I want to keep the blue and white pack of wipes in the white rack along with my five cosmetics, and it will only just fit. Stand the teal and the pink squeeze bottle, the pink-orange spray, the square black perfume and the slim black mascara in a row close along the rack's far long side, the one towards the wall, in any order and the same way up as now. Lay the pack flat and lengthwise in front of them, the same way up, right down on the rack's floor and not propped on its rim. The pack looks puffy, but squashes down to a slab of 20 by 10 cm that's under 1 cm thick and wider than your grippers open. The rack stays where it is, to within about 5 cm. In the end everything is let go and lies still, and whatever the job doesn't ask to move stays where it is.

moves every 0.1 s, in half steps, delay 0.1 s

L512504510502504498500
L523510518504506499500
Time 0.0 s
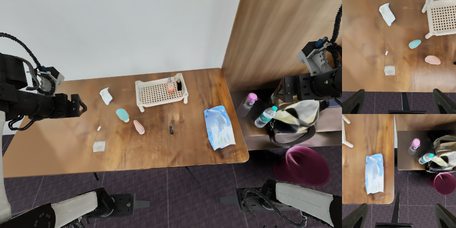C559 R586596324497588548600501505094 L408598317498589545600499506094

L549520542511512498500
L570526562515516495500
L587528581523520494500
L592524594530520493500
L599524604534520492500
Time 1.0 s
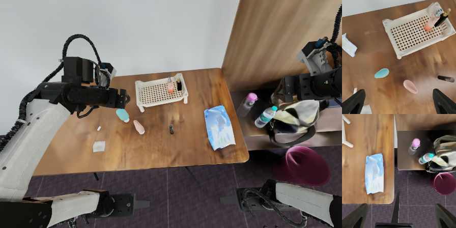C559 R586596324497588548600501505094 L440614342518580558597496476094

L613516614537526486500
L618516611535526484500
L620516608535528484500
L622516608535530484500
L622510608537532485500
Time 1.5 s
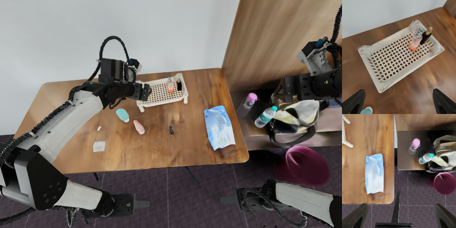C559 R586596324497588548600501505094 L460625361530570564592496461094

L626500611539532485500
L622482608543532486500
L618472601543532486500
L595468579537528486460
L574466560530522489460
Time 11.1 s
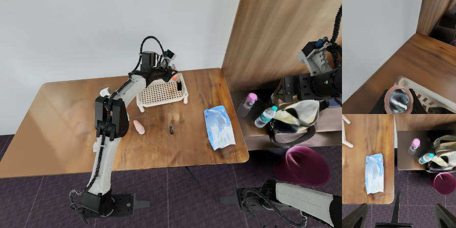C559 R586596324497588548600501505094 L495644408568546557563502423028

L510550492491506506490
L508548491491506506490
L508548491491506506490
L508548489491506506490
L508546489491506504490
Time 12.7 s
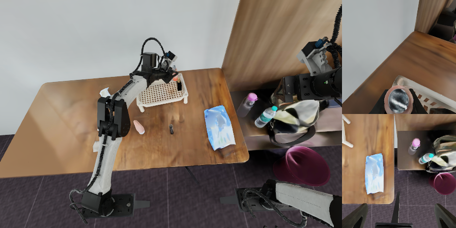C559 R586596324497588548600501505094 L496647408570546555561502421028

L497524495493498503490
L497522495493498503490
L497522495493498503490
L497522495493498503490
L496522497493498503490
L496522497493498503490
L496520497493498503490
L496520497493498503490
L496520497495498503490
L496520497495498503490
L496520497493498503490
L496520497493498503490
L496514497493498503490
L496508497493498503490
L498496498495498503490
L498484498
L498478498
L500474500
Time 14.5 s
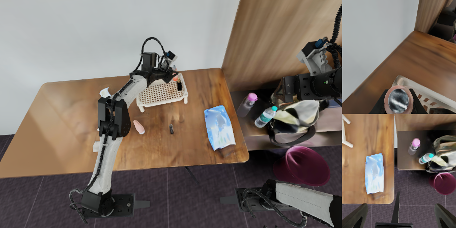C559 R586596324497588548600501505094 L495648407569549553561500421028

L503456507
L504448509509500498490
L502448509511498498490
L502448509511498498490
L504448509513498498490
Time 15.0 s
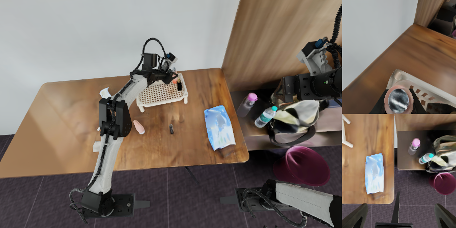C559 R586596324497588548600501505094 L495650406568552551561497421027

L502448509513498498490
L502448509513498498490
L504450509511500498490
L504450509511500498490
L504452509511500496490
L506456511513500494490
L508456512515502495490
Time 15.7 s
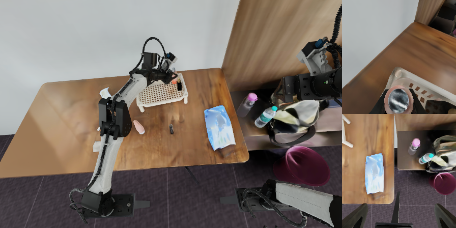C559 R586596324497588548600501505094 L494650406567555550562496422027

L506458511515502495490
L506458511513502494490
L506458509513502494490
L506460509513502496490
L507464507511502496490
L505468505509502498490
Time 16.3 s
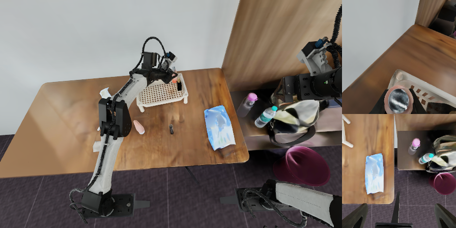C559 R586596324497588548600501505094 L495649407567553552562498422027

L504472503507502497490
L504474501
L502480498
L502482498
L502482498
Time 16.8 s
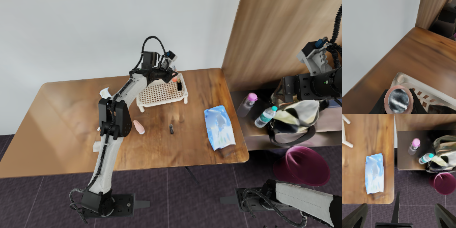C559 R586596324497588548600501505094 L495647407568551553562499421028

L502488498
L502494498
hold
L501502496
L500504498
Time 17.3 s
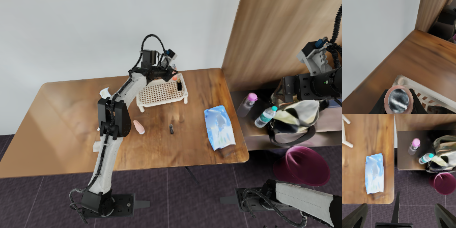C559 R586596324497588547600501505094 L495645408568550553562500421028

L500504498
L500504498
L500504498
L500504498
L500504498
L500504498
L498504500
L503508492
L506510487
L507518485
L506524489
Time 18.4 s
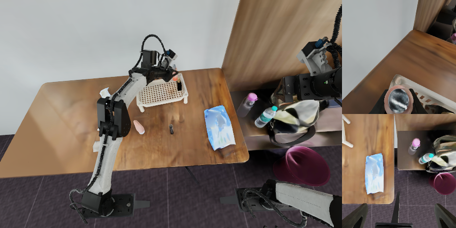C559 R586596324497588547600501505094 L496645406569550553561500421028

L502532498
L495538505
L490536510
L490538512
L488544512
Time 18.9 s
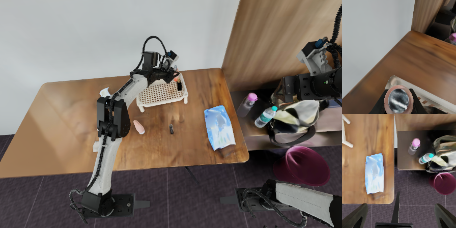C559 R586596324497588547600501505094 L497645405570549553560501420028

L485546514496496501490
L485546514496496501490
L485548516496496501490
L487548514496496501490
L487548514496496501490
L488550512495496503490
L488552512493496503490
L490552510493498503490
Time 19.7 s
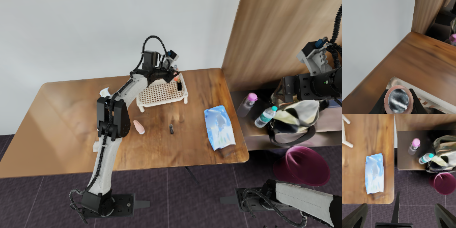C559 R586596324497588547600501505094 L498644406570548553560501420028

L490552508493498503490
L489542504493498503490
L489522502
L491504502
L494504501
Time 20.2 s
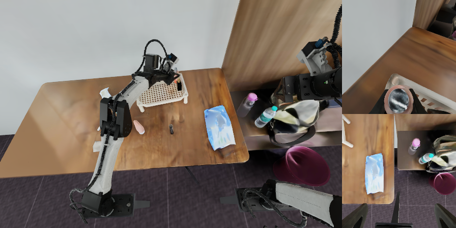C559 R586596324497588547600501505094 L497650407569549553560500420028

L496504499
L496504499
L498504500
L498504500
L498504500
L498504500
L498504500
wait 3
L498504498498498500518
L498504498498498500518
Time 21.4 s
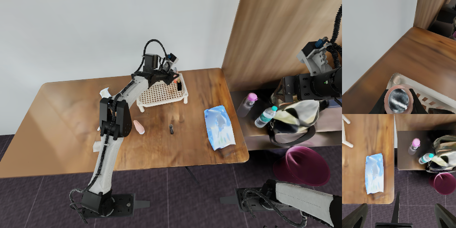C559 R586596324497588547600501505094 L497650407569549553561500420029

L498504498498498502514
L498504498
hold
L500504498
L501502496
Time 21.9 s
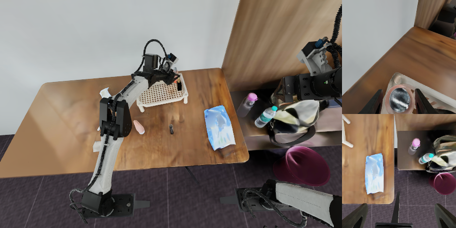C559 R586596324497588547600501505094 L497650407569550553561501421045

hold
L501490496
L501476496
L499446492
L498416487
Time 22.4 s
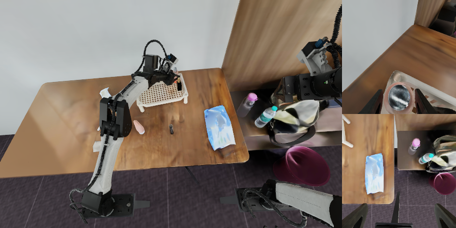C559 R586596324497588547600501505094 L496652406568552552561499421045

L495380475505502497500
L491342462511502496500
L488320443513504494500
L487320428515508495500
L498360424513524494500
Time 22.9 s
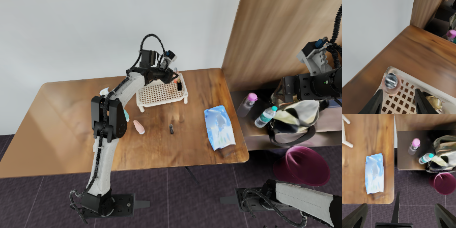C559 R586596324497588547600501505094 L494640400567554551561497421045

L512406425509540496500
L529464432504558499500
L539504434500568500500
L540510448503564496500
L535534452498556498500
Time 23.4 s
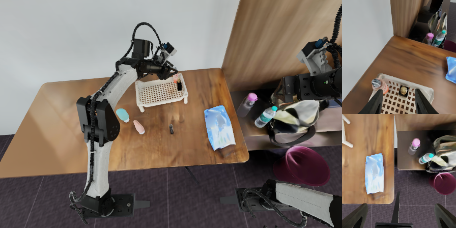C559 R586596324497588547600501505094 L496626390577550538543502410045

L522538457492538499500
L514522466494526497500
L509500473497518495500
L510488481501514494500
L509488485501512494500
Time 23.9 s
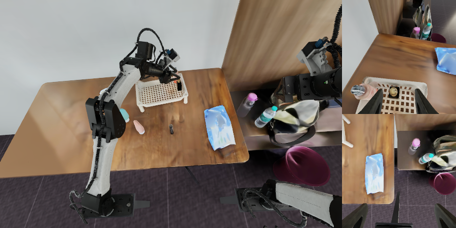C559 R586596324497588547600501505094 L499632387582553524528501404045

L508486487501510494500
L508488491501508494500
L505496495499506496500
L503500496
L500506498
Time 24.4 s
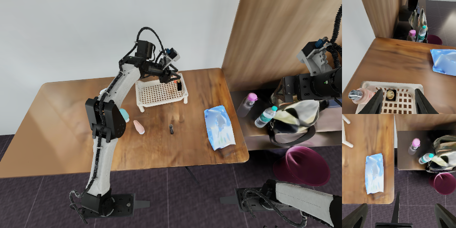C559 R586596324497588547600501505094 L500629385584550521524501403045

L498510500
L498508502
L498508502
L498508502
hold
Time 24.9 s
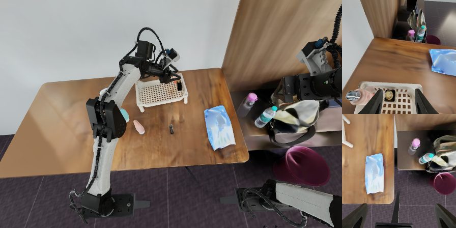C559 R586596324497588547600501505094 L500630385584550520523500403045

hold
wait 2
L497488495500498500506
L494476489500498500506
L490484490
L485484491
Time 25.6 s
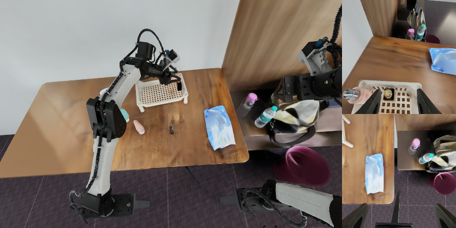C559 R586596324497588547600501505094 L499633384584551519523498403050

L481498503506498499500
L481508513513500498500
L483512523519500495500
L486522530519502495500
L491534529515502495500
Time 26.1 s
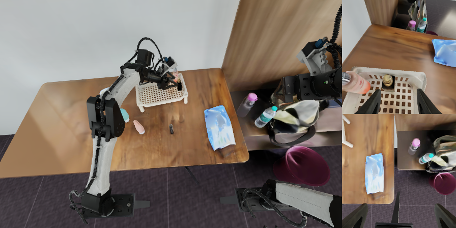C559 R586596324497588547600501505094 L495643385583553518525494403050

L495540530515502495500
L502540521511502496500
L508534512507504497500
L513520506507504497500
L518506503507504497500
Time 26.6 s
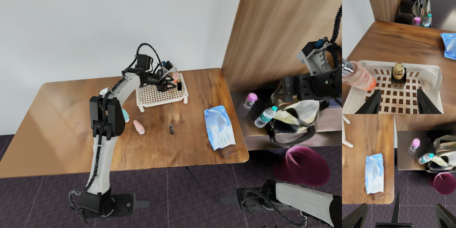C559 R586596324497588547600501505094 L493650388583552520525497403050

L521498506509504498500
L524498504507504497500
L530502505507504497500
L533502510507502497500
L541502512509502498500
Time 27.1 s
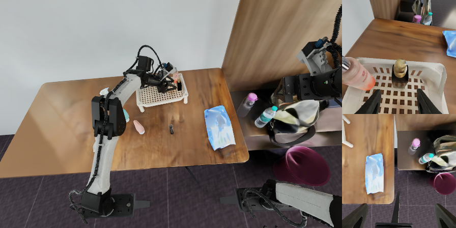C559 R586596324497588547600501505094 L494652389583552520525497403050

L551502511509502498500
L551500509507502497500
L547498509507502497500
L535494507
L525490507
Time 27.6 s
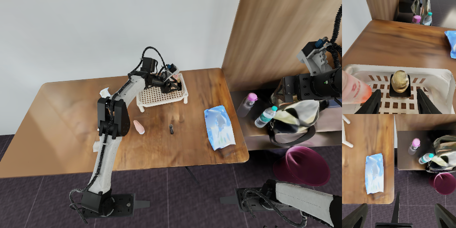C559 R586596324497588547600501505094 L498655390584551519523498403050

L521488508
L521488506
L521488506504498499492
L517492505504498501492
L513494505504498501484
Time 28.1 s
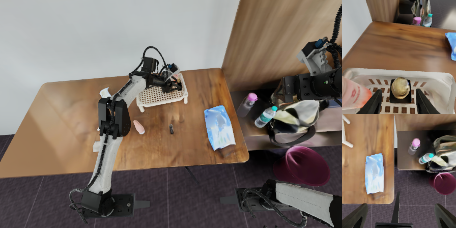C559 R586596324497588547600501505094 L500654390584550520523499403045

L506498503502498500484
L497504504500498502484
L493504503500498502484
L494492499500500502484
L494478497498500502486
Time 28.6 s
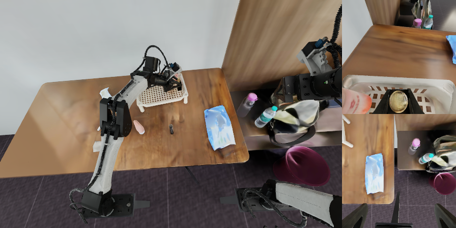C559 R586596324497588547600501505094 L502653391584549521524501403022

L495466495498500502492
L495456493498500500492
L494466491498502500492
L494474489
L496472491
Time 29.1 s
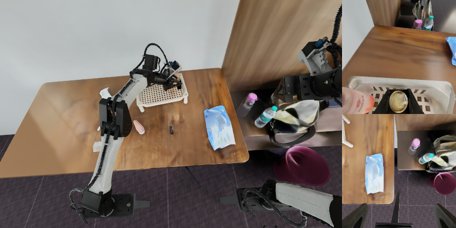C559 R586596324497588547600501505094 L502651391584550521524500403022

L495470493
L497470493
L497470495
L497468495
L498470498
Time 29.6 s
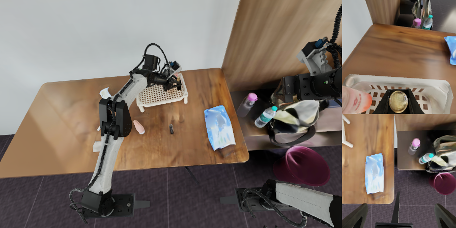C559 R586596324497588547600501505094 L501651390584551520524499403022

L498474498
L500474498
L500474498
L502476498
L502476498
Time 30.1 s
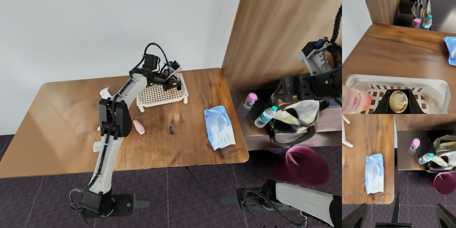C559 R586596324497588547600501505094 L501650390583551520524498403022

L502482498
L502490498
hold
L500504500
L500506500
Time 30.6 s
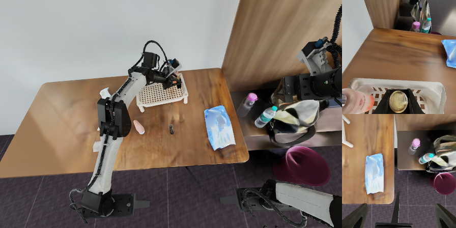C559 R586596324497588547600501505094 L502647390584550520523500403022

L500506500
L500506500
L500506500
L500506500
L500506500
L500506500
L500506500
L490496508498492500490
L479484516498486500490
L464460528500472500490
L448432541502458500490
L431426544504446501490
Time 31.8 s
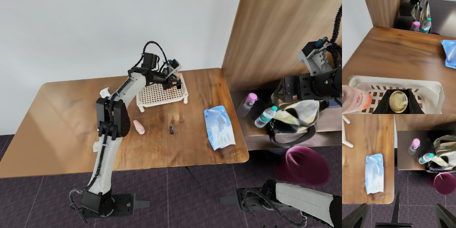C559 R586596324497588547600501505094 L500647389583551522527497404022

L421430542506438499490
L425480545506436499490
L435526555506436499490
L452558573506444501490
L463574581504452501490
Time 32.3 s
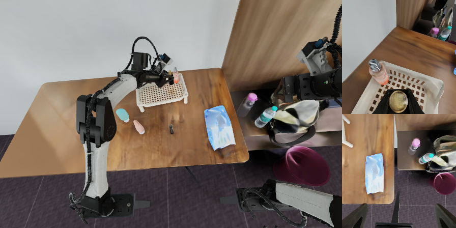C559 R586596324497588547600501505094 L490641391574551544553497415022

L470556576506464499490
L474566564504472501490
L476572553500478502490
L477562549500482502490
L479548547502484502490
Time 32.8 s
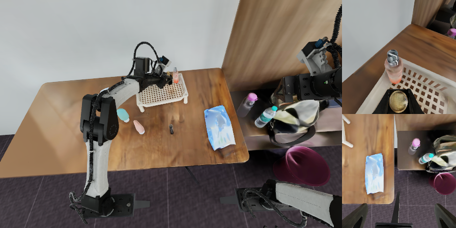C559 R586596324497588547600501505094 L488647397568550554562499422022

L479540547504484501490
L478540545502484502490
L476546542502486502490
L477548538500486502490
L475550534500486502490
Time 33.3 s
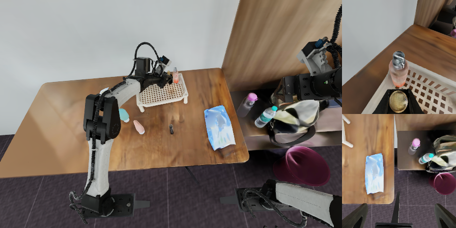C559 R586596324497588547600501505094 L488648400568549555563500422022

L478546533500486502490
L480542531500486502490
L480540531500486502490
L480542531500486502490
L480542531500486502490
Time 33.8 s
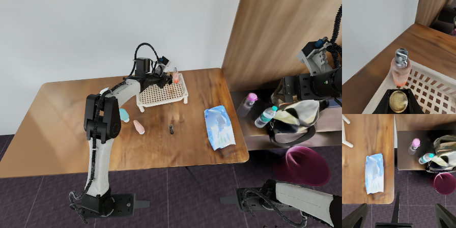C559 R586596324497588547600501505094 L488649401568549555563500423022

L481538525498488502490
L485526516498492502490
L492508509
L498510502
L500508498
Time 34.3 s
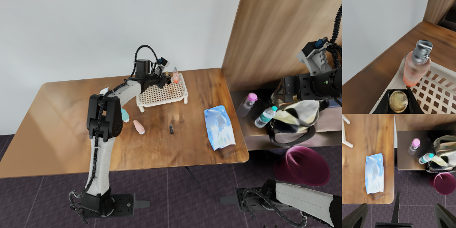C559 R586596324497588547600501505094 L485653405564549559568500426022

L500508498
L501508496
L501508496
L501508496
L501508496
L501508496
L501508496
L500508498
L500506498
L500506498
L500504498
L500502498
L500500500500500500531
L498500500500500500531
L498498500500500500520
L500490500
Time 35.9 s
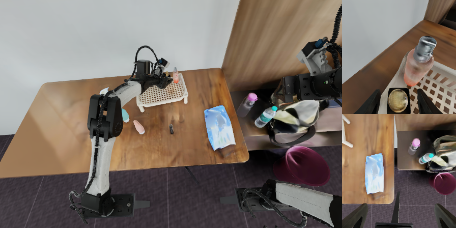C559 R586596324497588547600501505094 L485654405564549559568500426052

L498474500
L498464498
L497434493
L496406487
L497372471
L500336457506500499500
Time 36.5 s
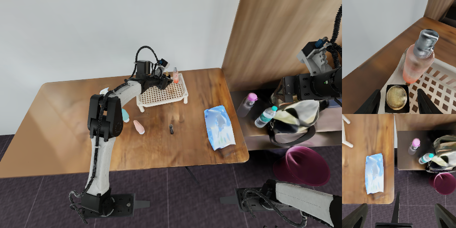C559 R586596324497588547600501505094 L485656404563552557568498427052

L499324427508498499500
L502338399506496501500
L504390370499492504500
L514434356493488505500
L520462349491488506500
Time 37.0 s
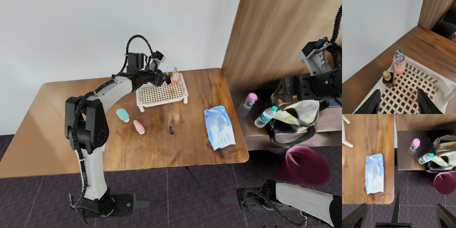C559 R586596324497588547600501505094 L482636389560554559571499429052

L519462355493486505500
L513458364499482504500
L508460369502480502500
L507476373504480503500
L506492377504482503500
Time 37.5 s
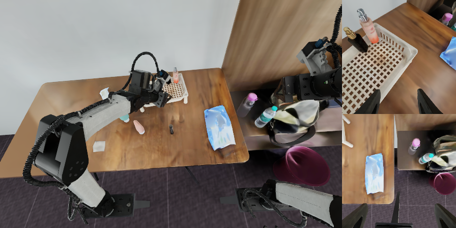C559 R586596324497588547600501505094 L485640359551566555575497434052

L504508381502480502500
L503514383502480500500
L502510391502480498500
L502504401504480499500
L501490429507482495494
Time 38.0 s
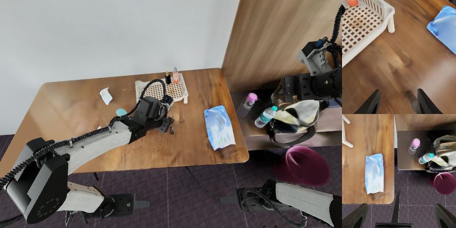C559 R586596324497588547600501505094 L486650333541574553580499440052

L499482449509484494494
L496474477510486492500
L496470489510490492500
L499466496510492492500
L501466496510496492500
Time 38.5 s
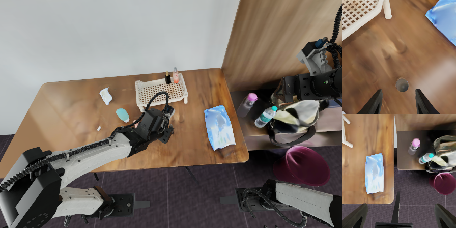C559 R586596324497588547600501505094 L486653325536575555583500445047

L503466494510496492500
L503466492510498492500
L503470494510498492500
L500480498507500495500
L500492500
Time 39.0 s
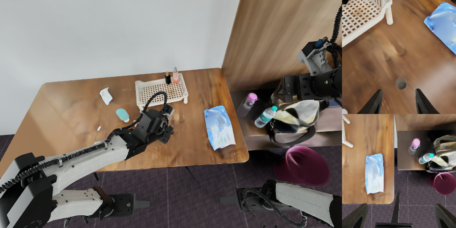C559 R586596324497588547600501505094 L486649325538572559584500446047

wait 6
L507508505
L514514513
L519536518
L520558522
L515566519
